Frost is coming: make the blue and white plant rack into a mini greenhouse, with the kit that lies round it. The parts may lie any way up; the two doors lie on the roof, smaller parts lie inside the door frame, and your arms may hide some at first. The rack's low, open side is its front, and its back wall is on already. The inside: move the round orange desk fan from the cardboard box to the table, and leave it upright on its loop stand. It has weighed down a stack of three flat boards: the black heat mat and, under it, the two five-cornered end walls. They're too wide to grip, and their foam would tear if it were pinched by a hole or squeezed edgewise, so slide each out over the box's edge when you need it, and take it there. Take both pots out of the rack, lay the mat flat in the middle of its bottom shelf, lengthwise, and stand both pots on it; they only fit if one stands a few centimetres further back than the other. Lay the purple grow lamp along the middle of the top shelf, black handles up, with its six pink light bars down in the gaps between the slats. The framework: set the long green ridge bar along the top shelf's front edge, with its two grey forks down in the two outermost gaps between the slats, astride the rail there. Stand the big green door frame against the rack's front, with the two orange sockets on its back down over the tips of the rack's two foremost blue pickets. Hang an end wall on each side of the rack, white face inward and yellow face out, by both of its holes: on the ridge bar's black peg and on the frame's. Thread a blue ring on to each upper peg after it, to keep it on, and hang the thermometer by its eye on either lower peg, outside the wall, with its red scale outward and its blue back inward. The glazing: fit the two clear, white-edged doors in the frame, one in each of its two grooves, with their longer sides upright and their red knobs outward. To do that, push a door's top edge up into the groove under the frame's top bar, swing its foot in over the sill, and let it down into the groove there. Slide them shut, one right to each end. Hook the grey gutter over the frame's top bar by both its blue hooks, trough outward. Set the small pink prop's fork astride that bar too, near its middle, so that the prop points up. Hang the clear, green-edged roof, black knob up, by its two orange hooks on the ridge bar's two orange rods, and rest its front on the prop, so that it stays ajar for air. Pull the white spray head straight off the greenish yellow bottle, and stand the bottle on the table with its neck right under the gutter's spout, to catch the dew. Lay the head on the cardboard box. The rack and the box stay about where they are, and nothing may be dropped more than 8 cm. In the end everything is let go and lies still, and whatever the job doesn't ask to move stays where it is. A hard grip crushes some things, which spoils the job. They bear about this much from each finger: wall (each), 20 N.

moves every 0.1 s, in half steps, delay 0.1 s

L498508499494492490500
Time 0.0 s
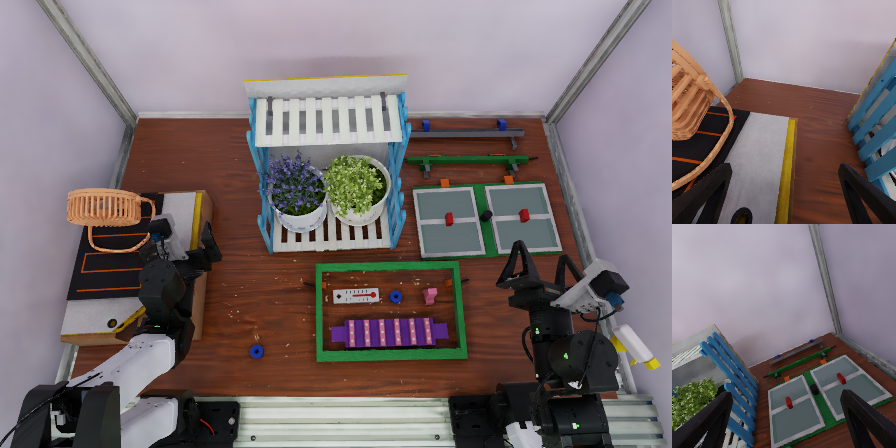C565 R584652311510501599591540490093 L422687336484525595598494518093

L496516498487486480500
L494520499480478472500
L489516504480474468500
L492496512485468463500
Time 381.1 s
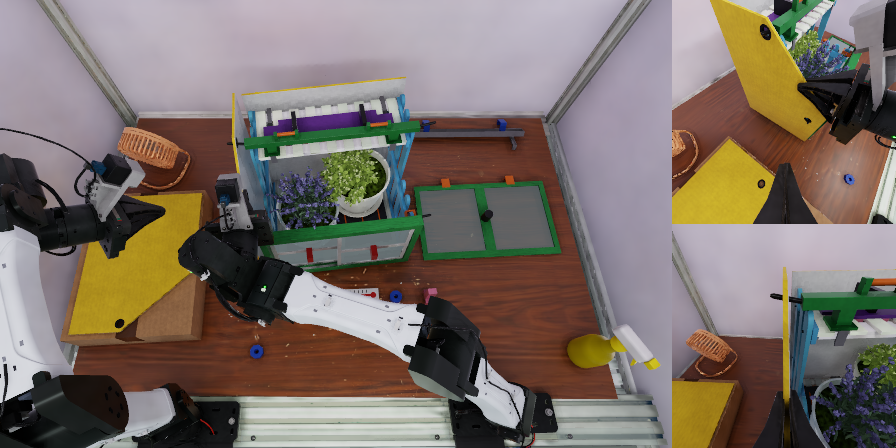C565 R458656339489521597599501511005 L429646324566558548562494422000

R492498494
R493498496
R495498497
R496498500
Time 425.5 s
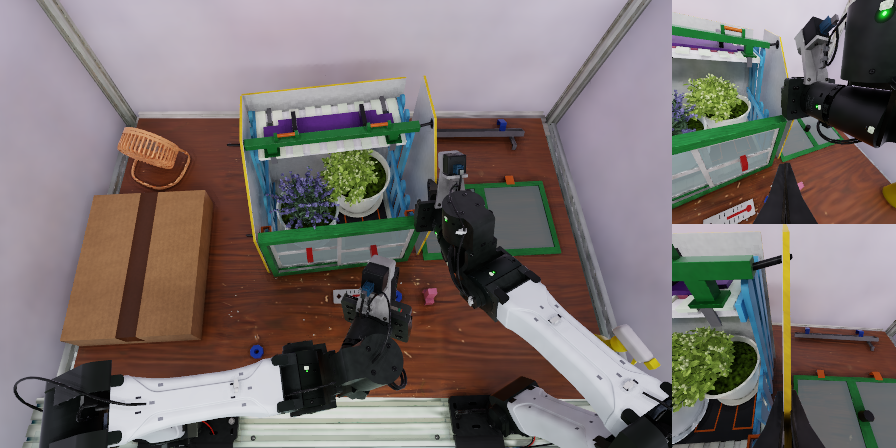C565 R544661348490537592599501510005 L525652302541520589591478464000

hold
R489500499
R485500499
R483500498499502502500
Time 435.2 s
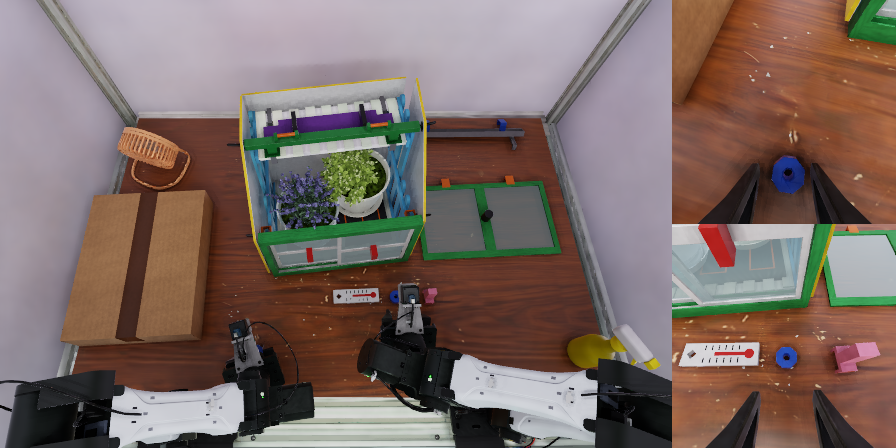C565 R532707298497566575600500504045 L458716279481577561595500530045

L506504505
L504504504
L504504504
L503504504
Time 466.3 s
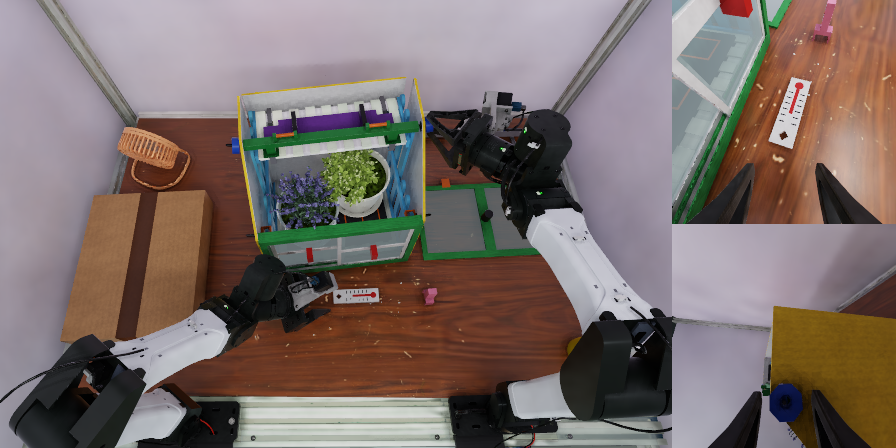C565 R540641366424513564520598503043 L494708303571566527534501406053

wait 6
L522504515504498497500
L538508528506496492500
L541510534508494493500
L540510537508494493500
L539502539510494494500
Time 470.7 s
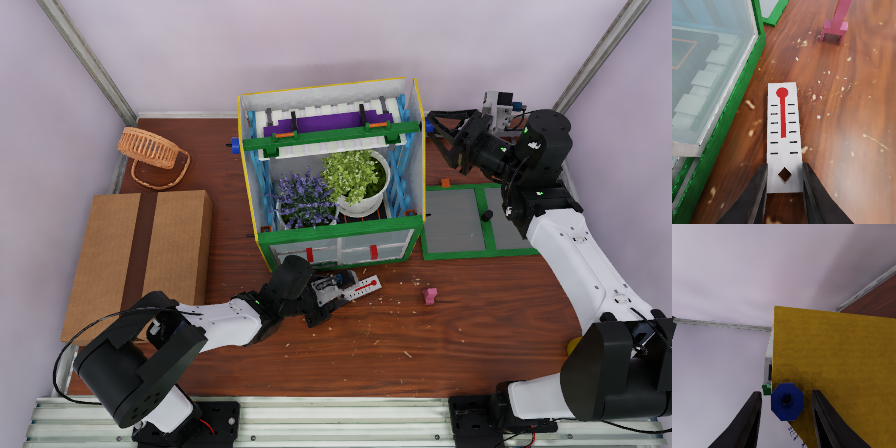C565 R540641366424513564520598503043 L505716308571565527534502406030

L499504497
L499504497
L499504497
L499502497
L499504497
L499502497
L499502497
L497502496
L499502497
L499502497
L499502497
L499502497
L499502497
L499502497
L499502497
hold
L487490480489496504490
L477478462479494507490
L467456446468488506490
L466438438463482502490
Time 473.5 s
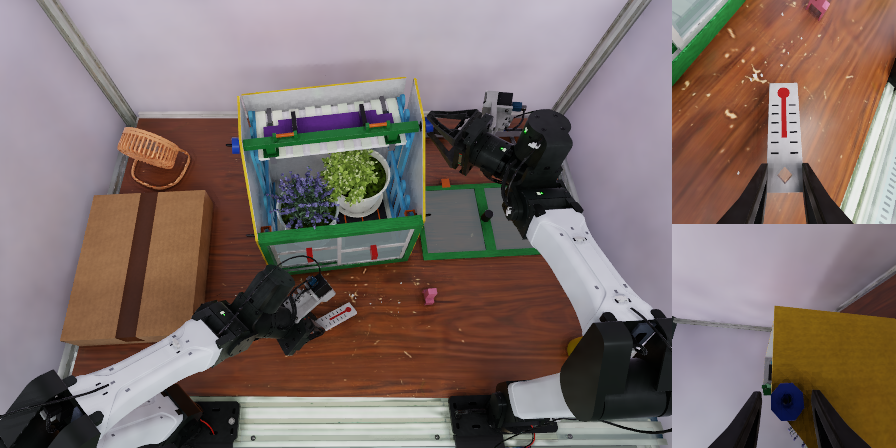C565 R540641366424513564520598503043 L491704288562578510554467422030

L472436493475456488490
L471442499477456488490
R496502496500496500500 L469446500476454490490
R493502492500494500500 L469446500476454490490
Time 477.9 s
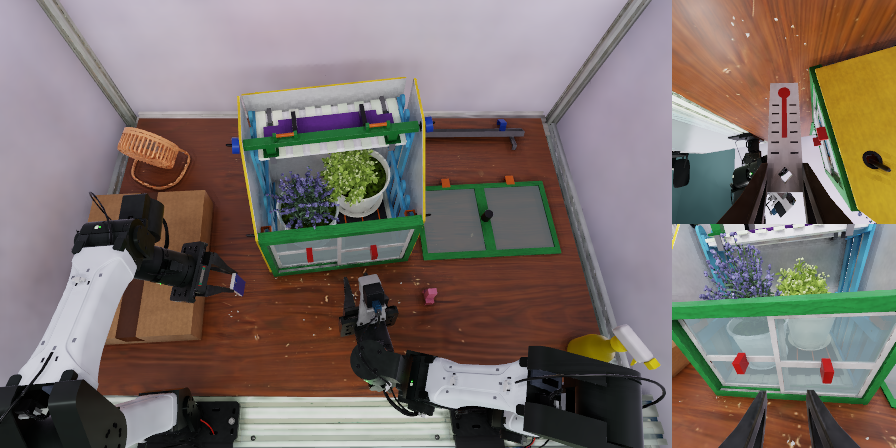C565 R507683309476515596597508523034 L452681305565576504510487599029

R450542502502506487500 L488476547489468495490
R461534507501506489500 L487476545492470494490
R462530510502506492500 L488476543494472495490
R477526506500506491500 L489478535497478496490
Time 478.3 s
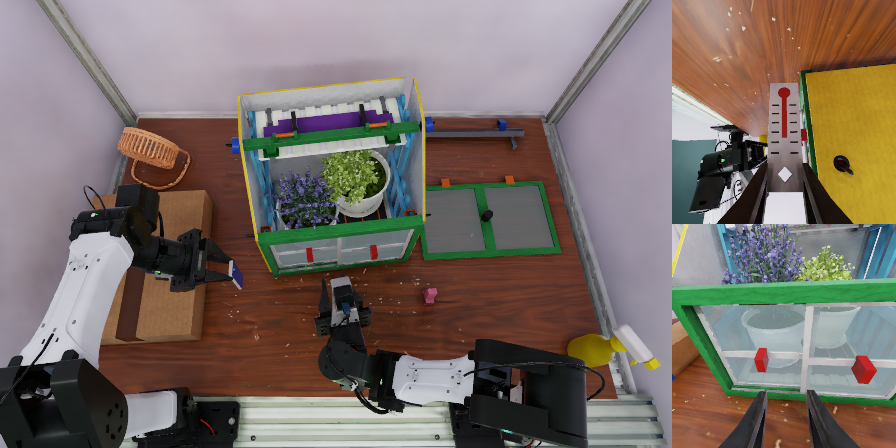C565 R497687309478515596597505522034 L450680310566574505496496600029

R484528505500506491500 L497482532503486499490
R488526505500506491500 L505484531506492501490
R488530505500506491500 L506484532509494500490
R491534505501506489500 L507484535511496501490
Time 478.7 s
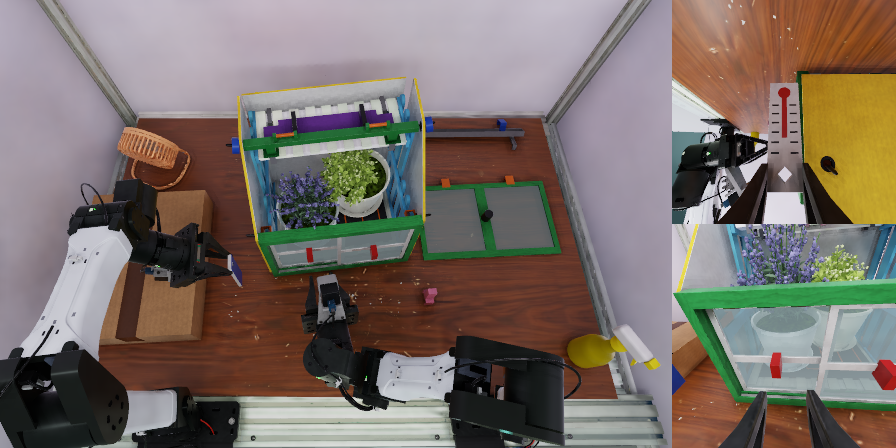C565 R492687310478514597598506521034 L450679313567574506490501599029

R494532504499506488500 L508484533513498502490
R495530502500504491500 L509484531513498502490
R495528502500504491500 L509484531513498502490
R496532503500504491500 L507484530513498502490
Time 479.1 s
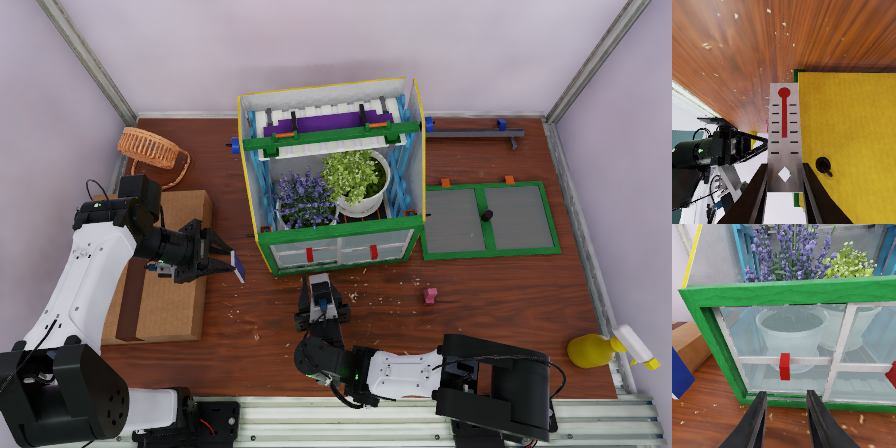C565 R489688311479514597598505520034 L451679314567574506489502599029

R499530502500504491500 L506484529513498500490
R504526502500504491500 L503484526513498500490
R509522500500504491500 L502484523513500502490
R509524500500504491500 L501484521513500502490
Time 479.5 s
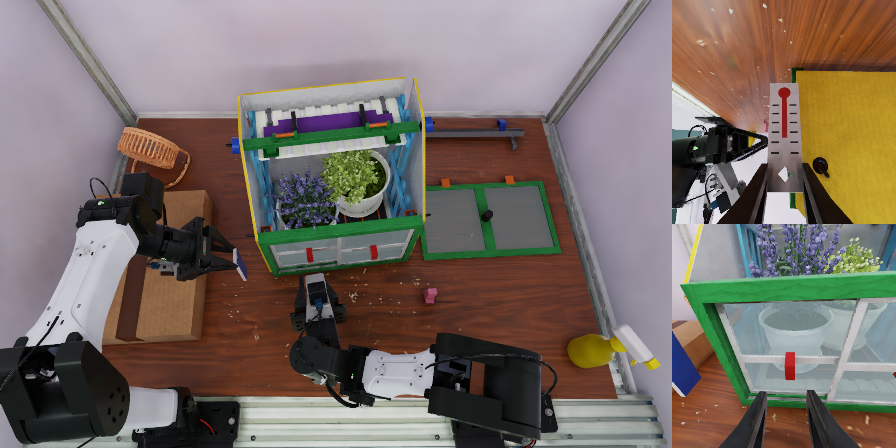C565 R487689311479514597598505520034 L452680316567574506489502599029

R511524501500504491500 L501484521513500502490
R511524501500504491500 L500484518513500502490
R509522500500504491500 L501484516513500502490
R507516499499502493500 L501488512511500501490
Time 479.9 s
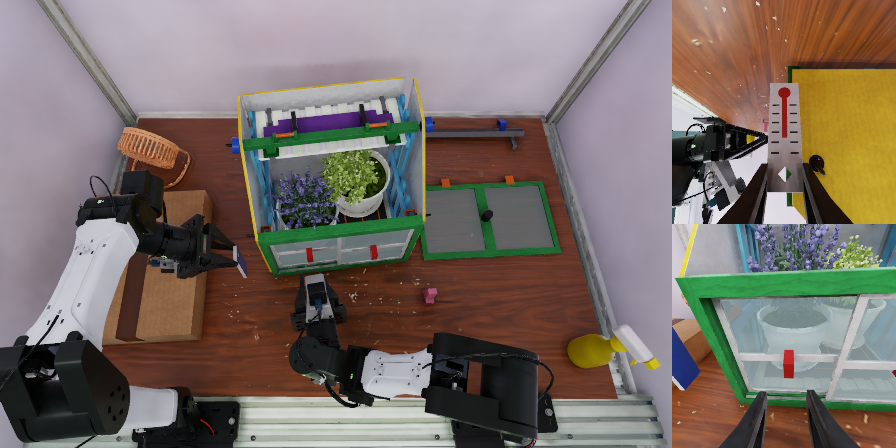C565 R487690311480514597598503519034 L452679317567574508489500599029

R505510498 L500492504506500501490
R504506500 L499492502
R504506500 L500494500
R503504499 L500496500
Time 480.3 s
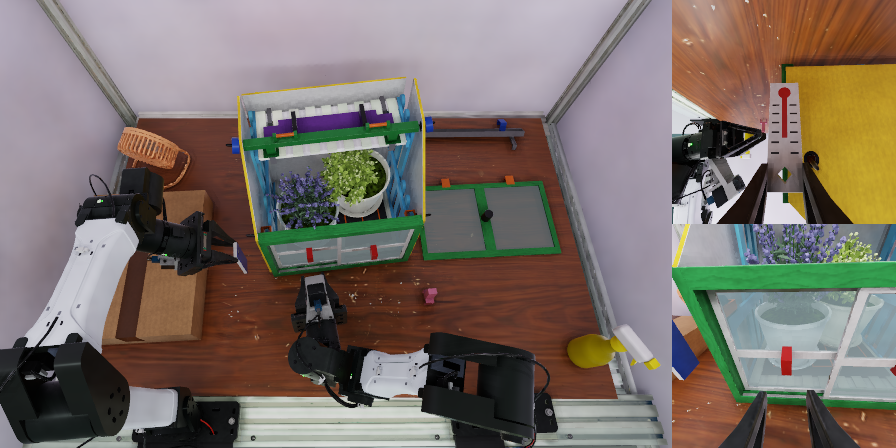C565 R488691311481514597598502519034 L452678318567573510489497599029

R503504499
R503504499
hold
hold
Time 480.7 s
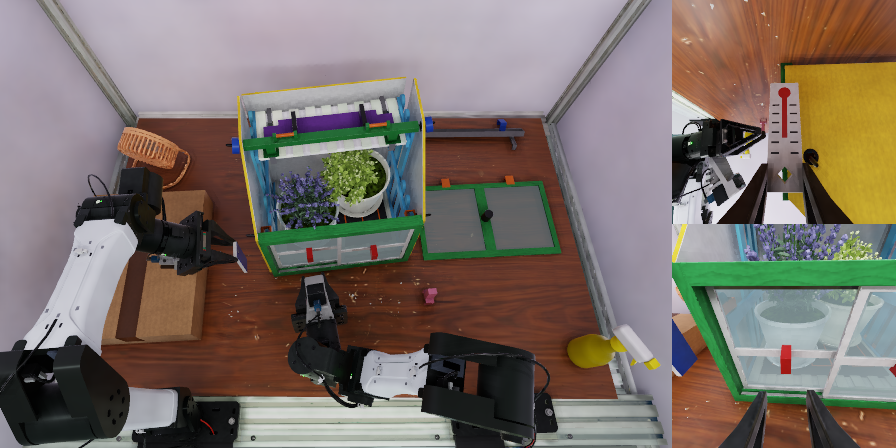C565 R488692311481515597598501519034 L452678318567573510489496599029

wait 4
L493500514
L489498528496502498490
L489500526
L495510524492502498490
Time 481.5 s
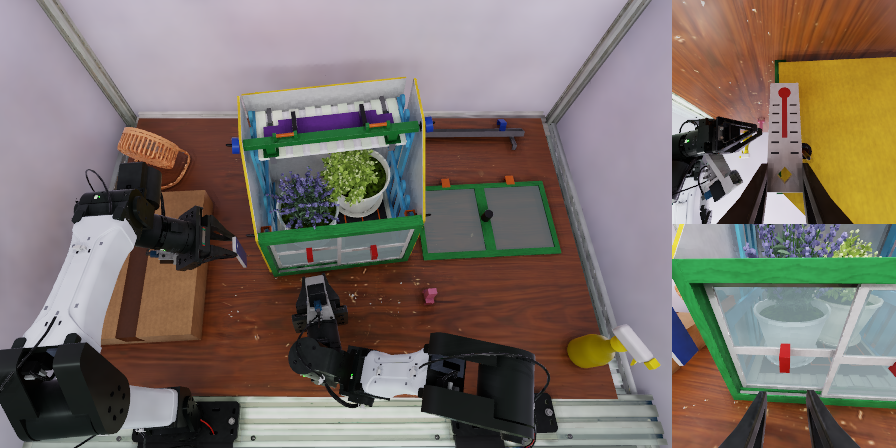C565 R488692311482515597598500519034 L452676321567573512489494599029

L497516516492502498490
L497512519492502498490
L499512520494502499490
L499512511492502498490
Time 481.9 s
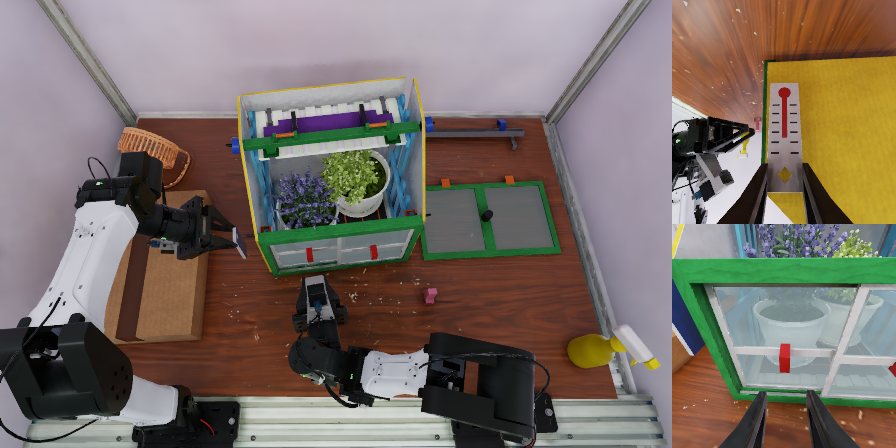C565 R488692311482515597598500519034 L452676326567573511489495599029

L504514502492502498490
L510516498494502499490
L515518496494502499490
L518518500494502499490
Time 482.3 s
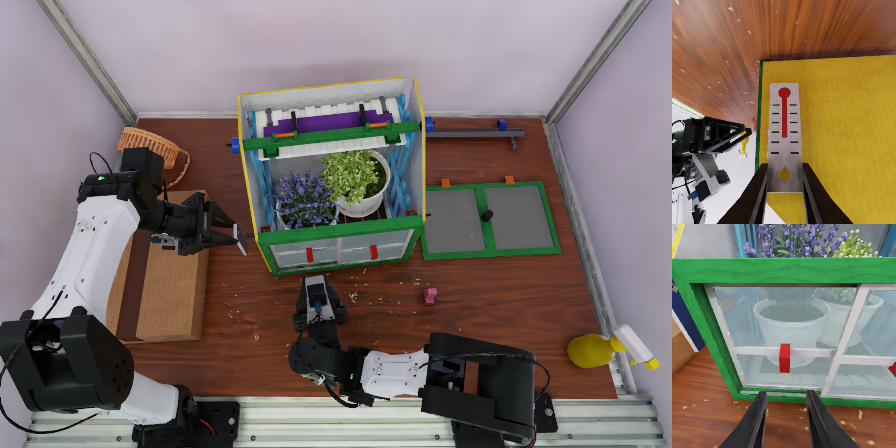C565 R488692311482515597598500519034 L452676327567573510490495599029

L512518499494500499490
L504520500494498499490
L501520498494498499490
L499520497494498499490
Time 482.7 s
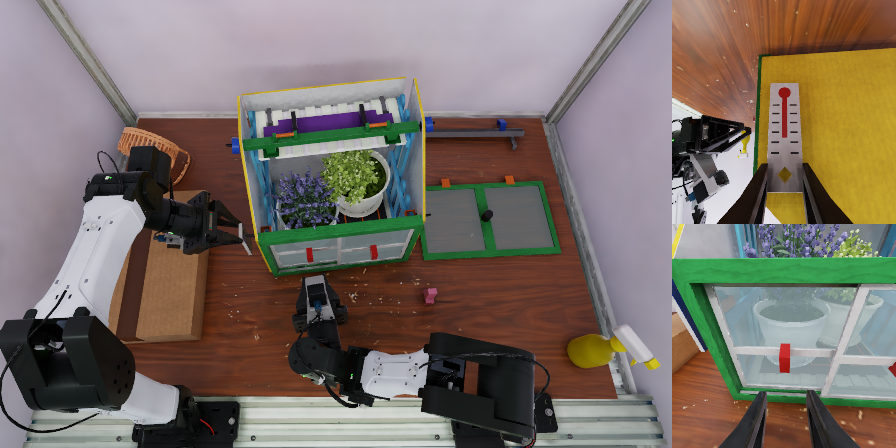C565 R488692311482515597598500519034 L454676327567573510491495599029

L498520495491500500490
L499520493491500500490
L499518493491500500490
L499518493493500501490
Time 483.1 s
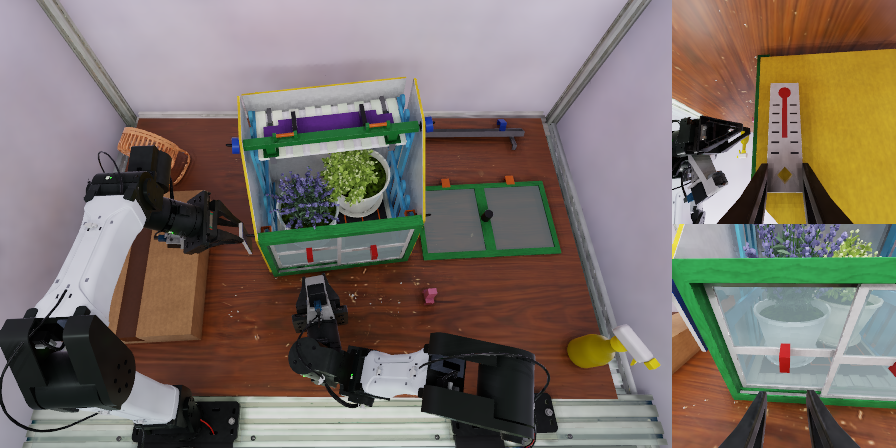C565 R488692311482515597598500519034 L454676327567573510491495599029

L500510496
L499506497
hold
L504502502
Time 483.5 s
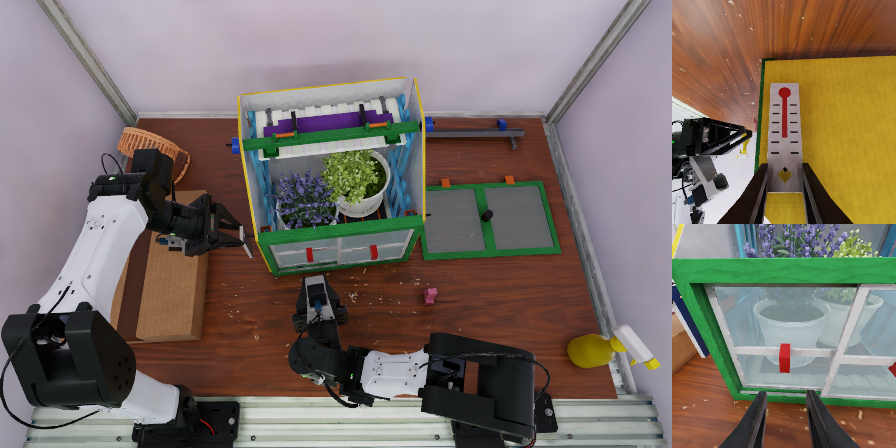C565 R488692311482515597598500519034 L454678327567573508491497600029

L509504504500498500490
L509504504
L511504505
L513502504
L511500505
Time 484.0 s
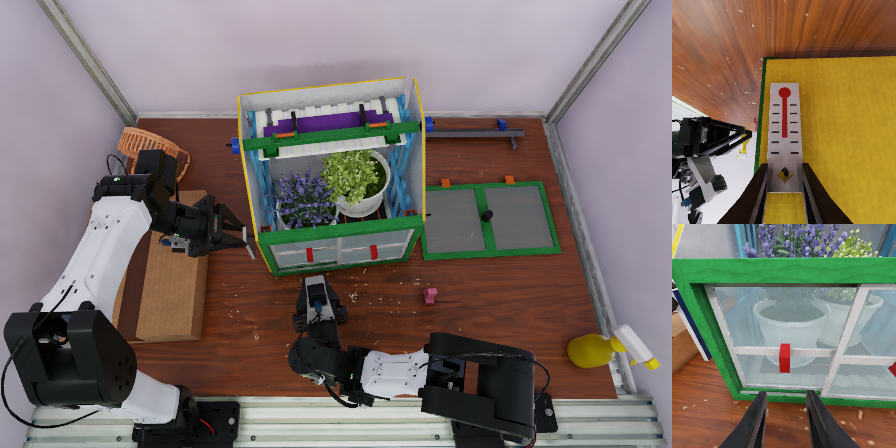C565 R488692311482515597598500519034 L456679327568573507490499600029

L507498504
L501496503
L501496503
L499496502
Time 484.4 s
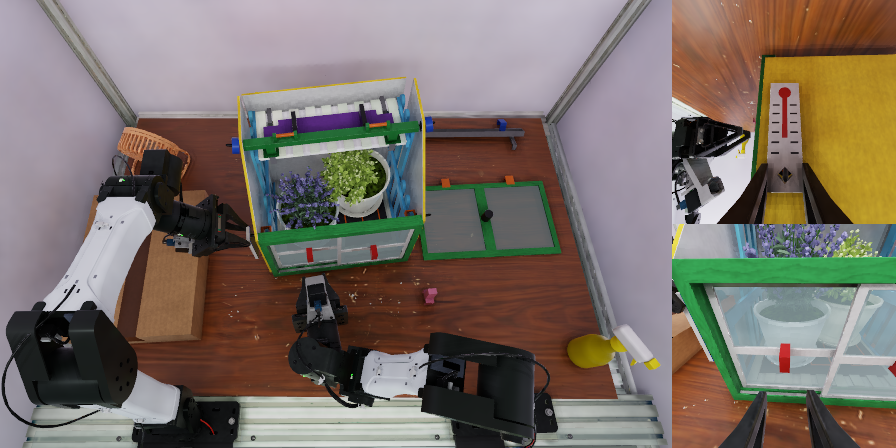C565 R488692311482515597598500519034 L457679327568573508490499599029

L500496500
L500496500
L500494500
L500494500
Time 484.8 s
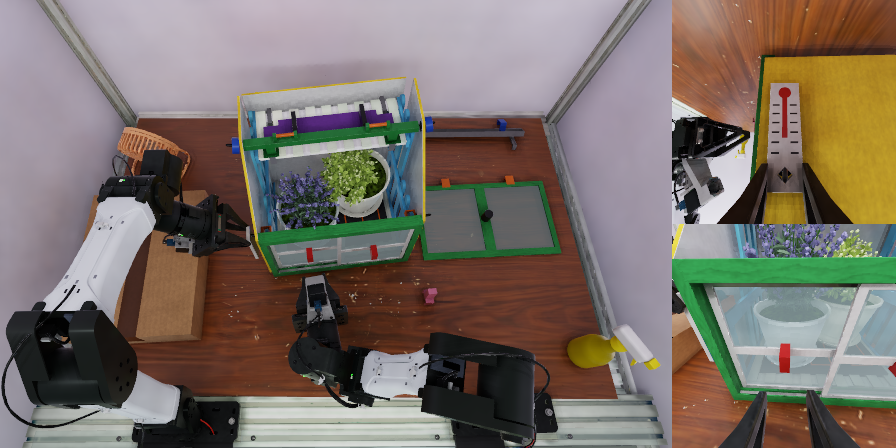C565 R488692311482515597598500519034 L457680327568573508490499599029

L500496500
L500496500
L499496502
hold
hold
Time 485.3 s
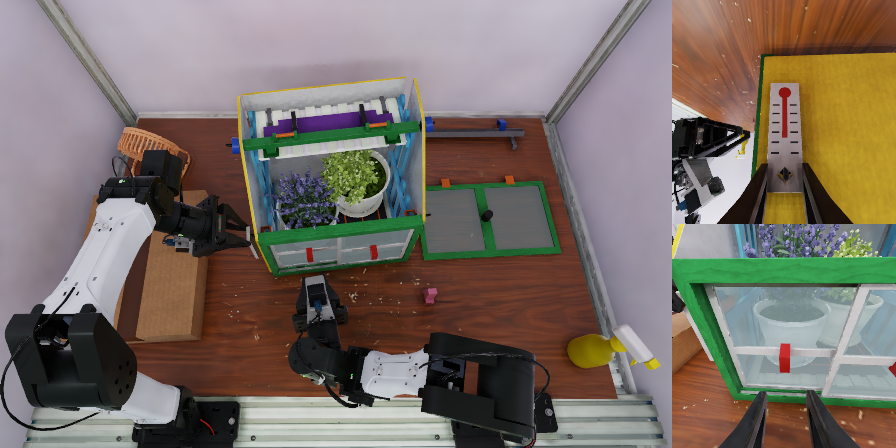C565 R488692311481515597598500519034 L457679327567573508490498599029

hold
L504500504
L510500507
L512500508
L513502504
L512506504
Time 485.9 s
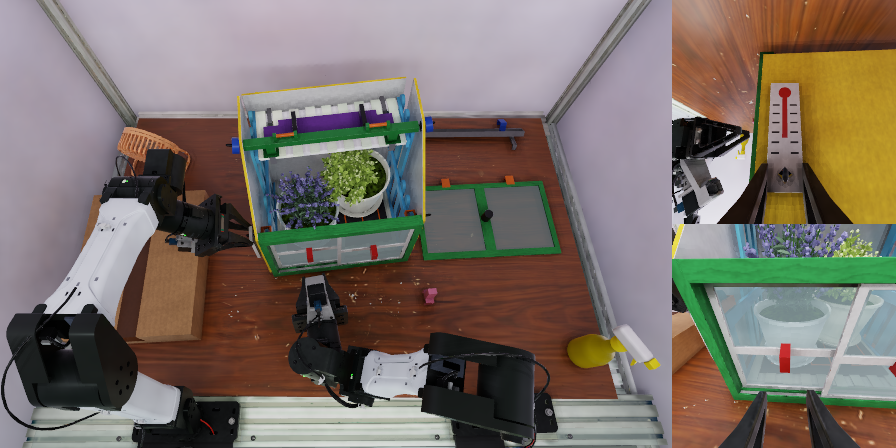C565 R488692311481515597598500519034 L459679327567573508490498599029

L508506502
L504506500
hold
hold
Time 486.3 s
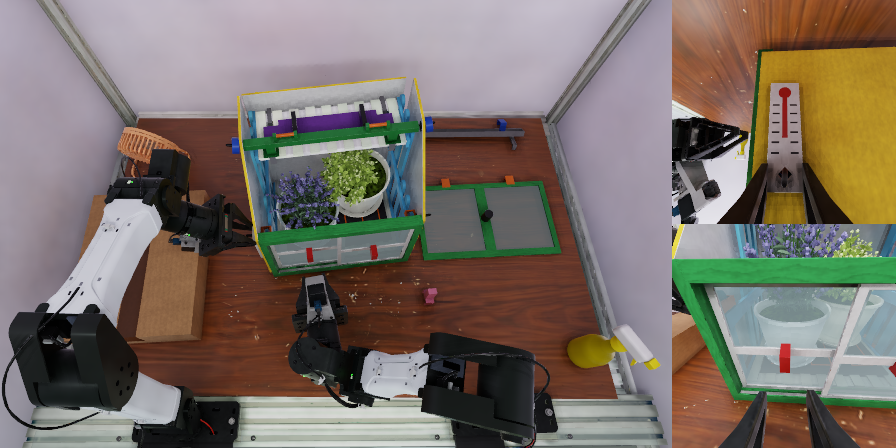C565 R488692311481515597598500519034 L460680328567573509490498599029

hold
hold
hold
hold
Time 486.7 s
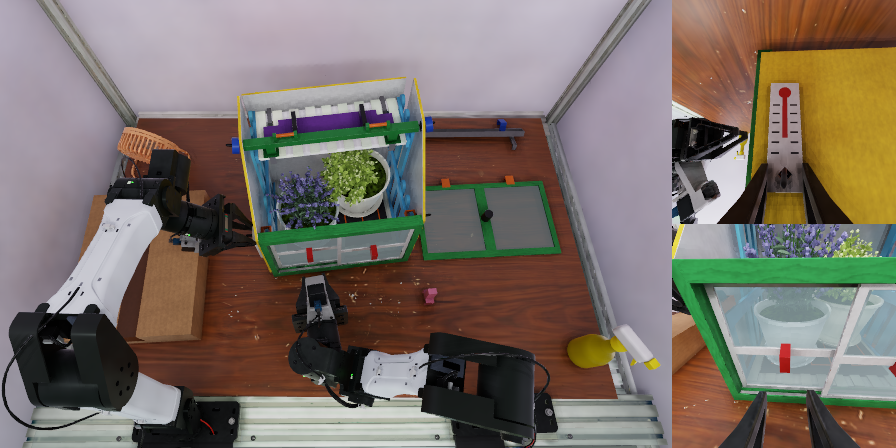C565 R488692311481515597598500519034 L460680328567573509490498599029

hold
L500500500500502500521
L500500500500502500521
L500500500500502500519
hold
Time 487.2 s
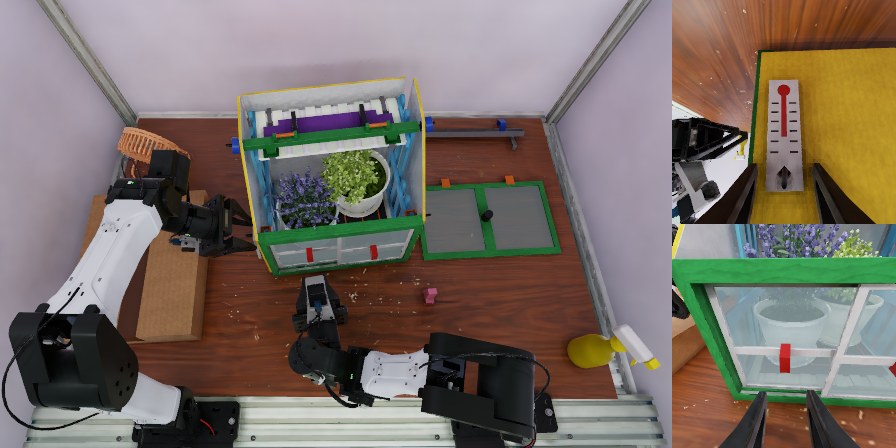C565 R488692311481515597598500519034 L460680328567573509490498599048

hold
hold
hold
hold
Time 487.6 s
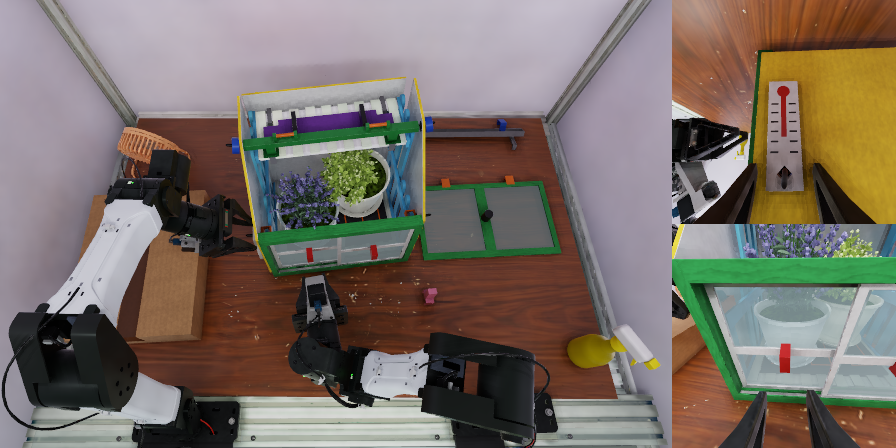C565 R488692311481515597598500519034 L460680328567573509490497599049

hold
hold
hold
hold
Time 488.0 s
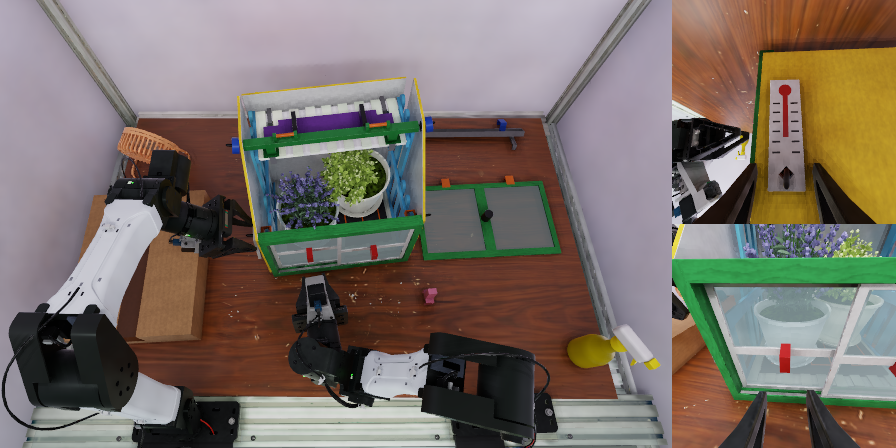C565 R488692311481515597598500519034 L460680327567574508490498600049

hold
hold
hold
hold
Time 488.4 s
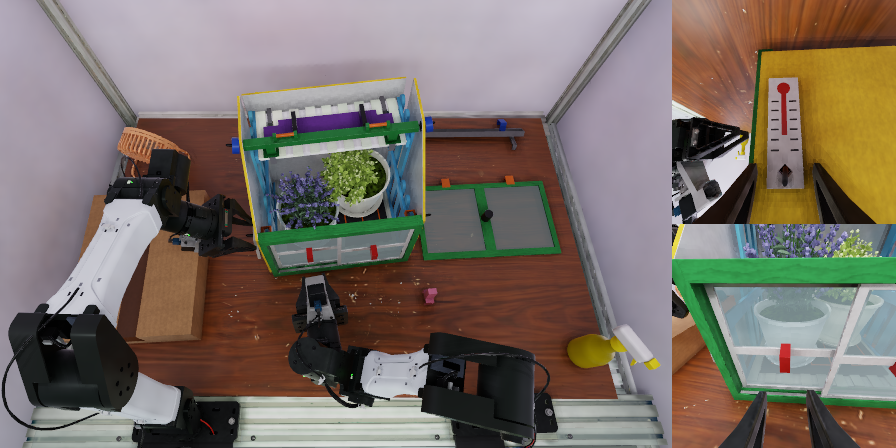C565 R488692311481515597598500519034 L460680328567573508490497600049

R491502522499498502500 L481484484494502499500
R482504540497494501500 L468468471490506497500
R481504539497494501500 L469466469490506497500
R482506545 L465466476493502496500
R481510538499498497500 L472470480493500496500
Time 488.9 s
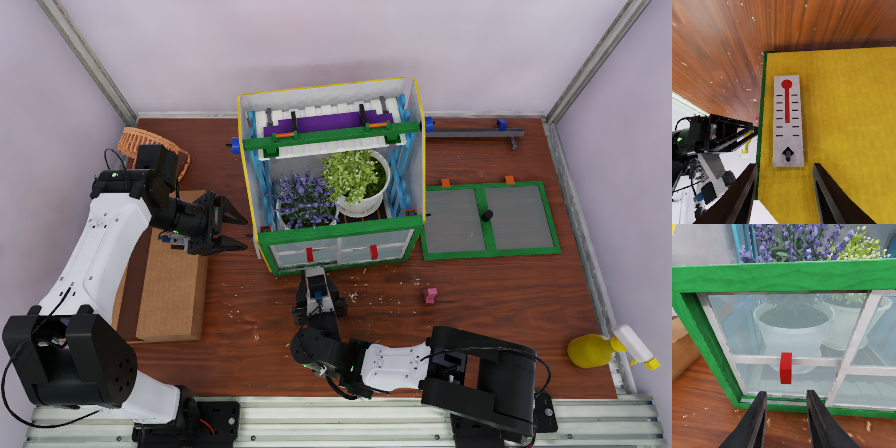C565 R487691315479516597598503520034 L456675326567574506492498600049

R482514536 L472468489
R487514531 L479474494497498496500
R488514530500502496500 L487486498499498497500
R489516528 L496496500499496497500
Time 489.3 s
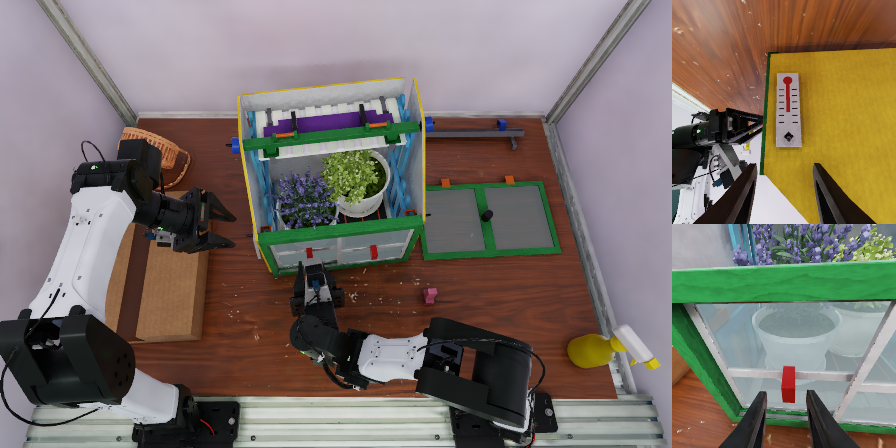C565 R486691319479516596598504521034 L452671326567574506492499600049

R489516528500504496500 L497498505502496496500
R492516525500504496500 L496498509
R487512518 L496498509
R484512510 L496498507
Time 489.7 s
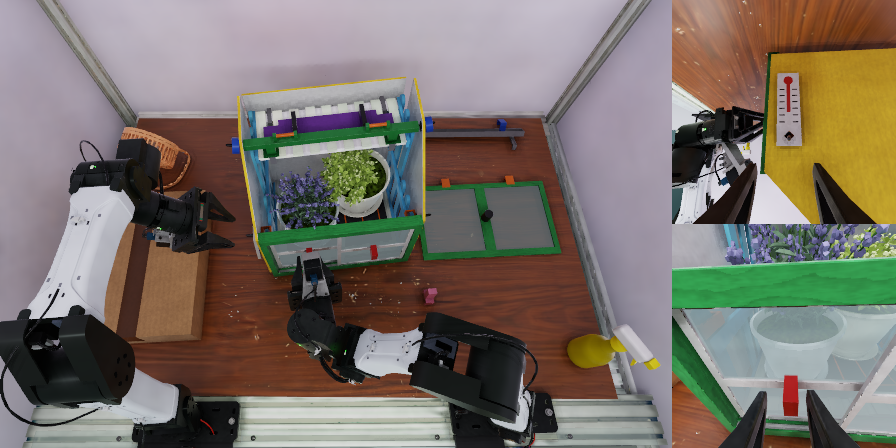C565 R485691322480516597598504519034 L452671326567574506492499600049

R479514505501502494500 L496498507
R484516505499502493500 L496498507
R492520507500504491500 L497498505
R497520505498504490500
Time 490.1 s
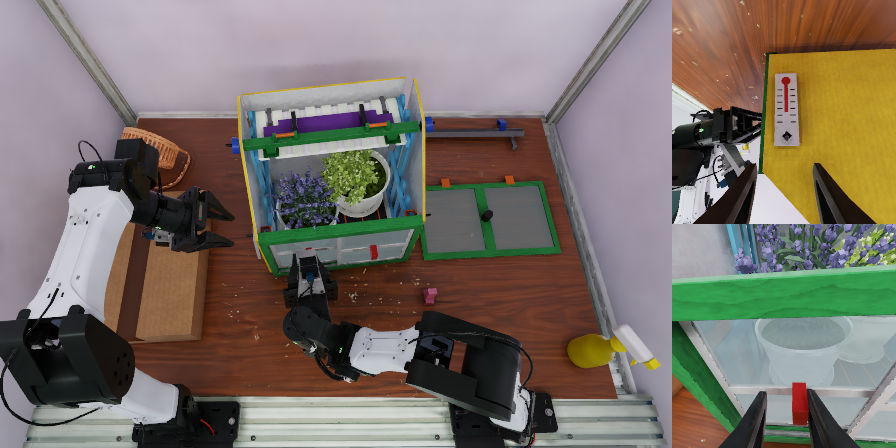C565 R483690323480515597598506519034 L451671326567574507491498600049

R497520505500502491500
R497518505500502491500
R497518505499502493500
R498516504499502493500
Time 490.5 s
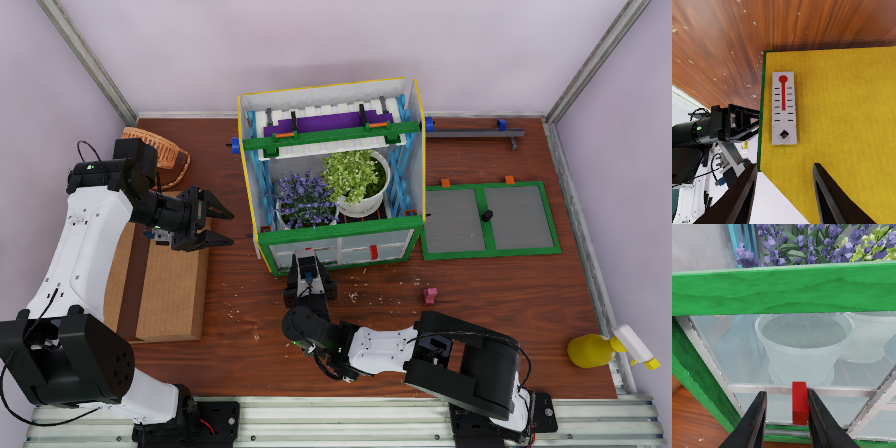C565 R483692323481515597598504519034 L451670327568573508491497600049

R498508504
R499504502
hold
hold
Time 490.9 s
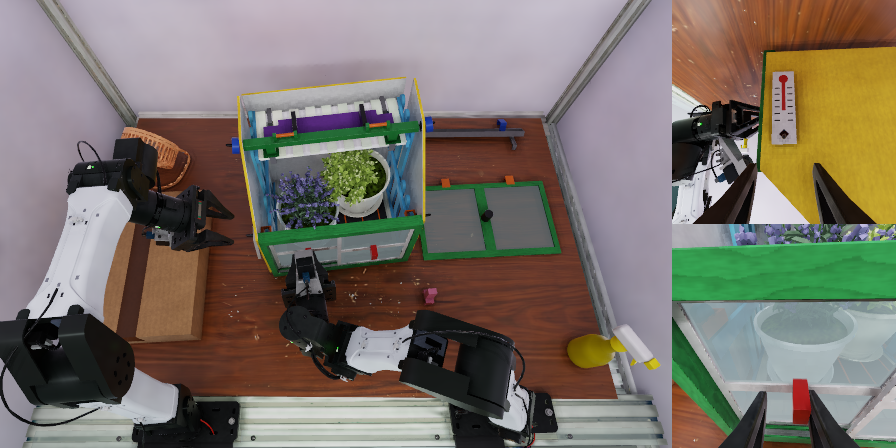C565 R483693323482516597598502518034 L451670327568573508490497600049

hold
R515502487500504500500 L499488479509510509500
R530502475500506500500 L498474459518522518500
R544502452496506498500 L498456445531530524500
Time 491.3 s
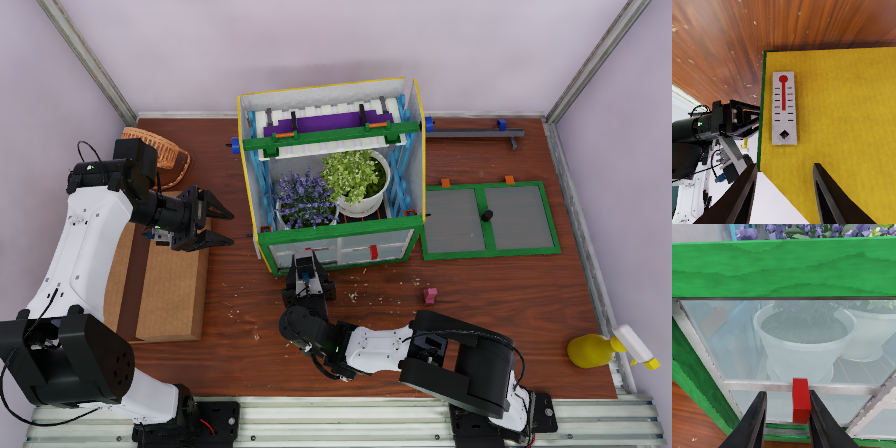C565 R483693323482516597598502518034 L451670327568573508491498600049

R556496432495504497500 L499444439539534526500
R568476431493500501500 L507446445540536522500
R579464439492498503500 L510456453538536519500
R571470459492500503500 L507474468528528516500
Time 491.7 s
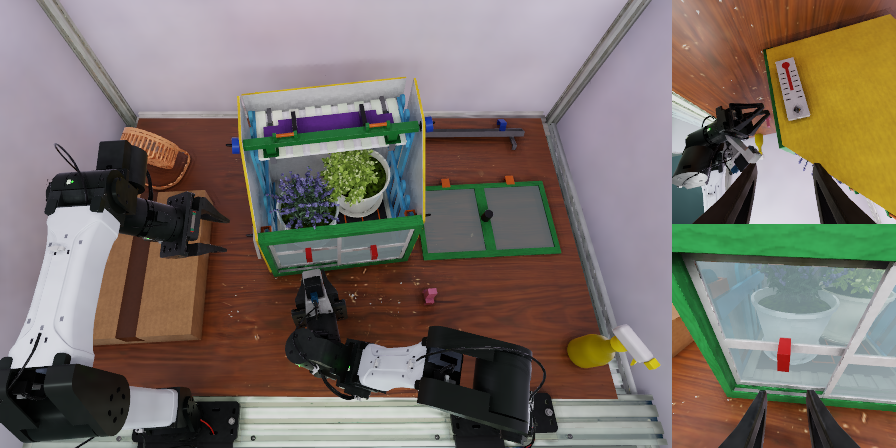C565 R489695313481521596598497520034 L452661319563576514505478597049

R578480474492502498500 L508480475528528516500
R584488479489500495500 L512480477529528514500
R595490480487498491500 L515478478531528513500
R598484486486496493500 L517478479532528511493
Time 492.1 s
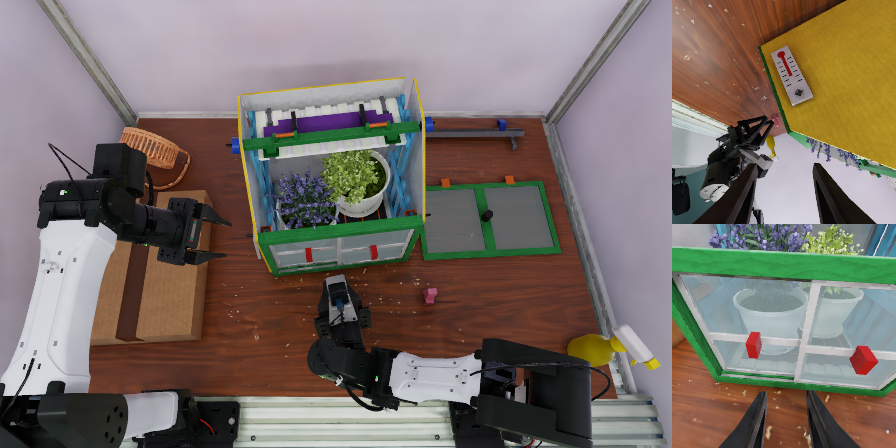C565 R500691308481525595598496521034 L454658316562577516517467593049

R596486491483496494500 L520480483535530511493
R596496496482498491500 L520482487533530510495
R593500501480498490500 L522484491536530509500
R594504504480496490500 L523482494537530507500
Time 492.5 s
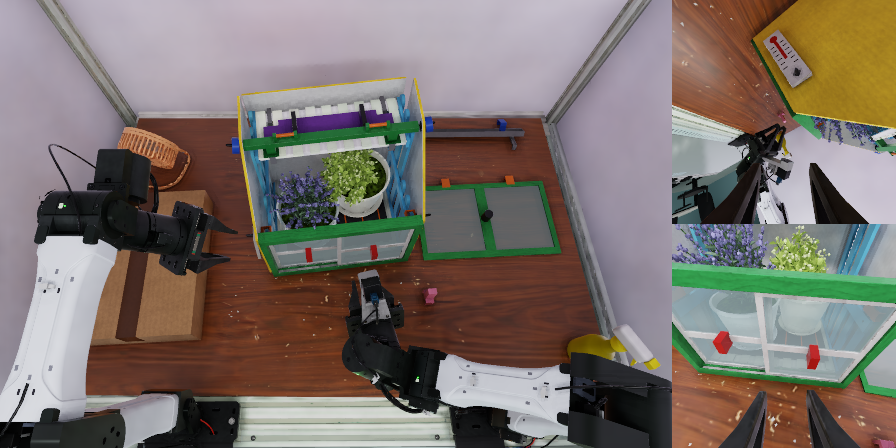C565 R514686308480531593597496522034 L457655313563576517529457586042

R591506505480496490500 L522482495537530507500
R590506507480494490500 L526480497539532506500
R585506508480492490500 L530482497540534504500
R577508507480492490500 L530484497538532503500
